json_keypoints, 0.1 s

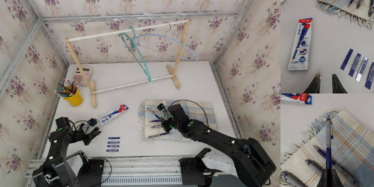R 234 -113 82, 49 47 -73, 69 -73 -1, 8. L 175 243 76, 43 -66 -62, -84 -55 1, 21. Camera -129 -7 923, 54 1 -84, -1 -100 -2
{"right": {"points": [175.1, -169.4, 170.3, 224.1, -102.3, 82.6, 243.4, -122.9, 82.2]}, "left": {"points": [124.3, 322.2, 150.3, 158.3, 231.8, 76.2, 192.4, 254.1, 75.9]}}

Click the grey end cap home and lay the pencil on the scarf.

{"right": {"points": [169.4, -224.2, 170.6, 244.6, -190.8, 82.7, 250.6, -209.9, 82.7]}, "left": {"points": [124.4, 322.2, 150.5, 157.9, 231.6, 76.3, 192.9, 254.3, 76.0]}}
